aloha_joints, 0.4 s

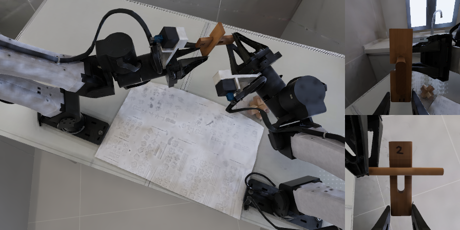R joints 37 73 17 67 -20 -73, 250 -48 256, 52 83 19, 9 -28 96, 27. L joints -57 64 19 46 -5 7, 211 17 234, 62 -79 2, -78 -62 -11, 27. Camera -136 -52 715, 35 14 -93, 37 -93 0
[-0.990, 1.119, 0.328, 0.802, -0.079, 0.116, 0.30, 0.648, 1.271, 0.300, 1.166, -0.348, -1.269, 0.30]

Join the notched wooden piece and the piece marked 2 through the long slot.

[-0.991, 1.119, 0.329, 0.800, -0.076, 0.118, 0.00, 0.671, 1.269, 0.299, 1.170, -0.334, -1.272, 0.00]
